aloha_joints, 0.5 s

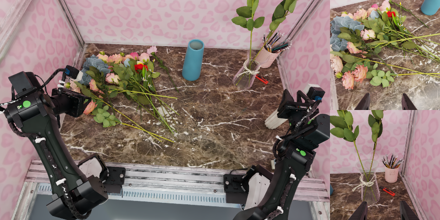R joints -35 36 28 3 -30 -5, 270 -391 283, 99 -8 -7, -8 -100 2, 42. L joints 36 55 71 -78 36 47, 210 333 278, 65 -25 -72, -34 -94 1, 41. Camera -122 28 871, 46 3 -89, 6 -100 0
[0.633, 0.968, 1.240, -1.357, 0.623, 0.813, 0.45, -0.616, 0.627, 0.490, 0.050, -0.528, -0.079, 0.46]

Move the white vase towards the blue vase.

[0.633, 0.968, 1.240, -1.357, 0.623, 0.813, 0.44, -0.879, 0.565, 0.405, -0.225, -0.690, -0.261, 0.68]
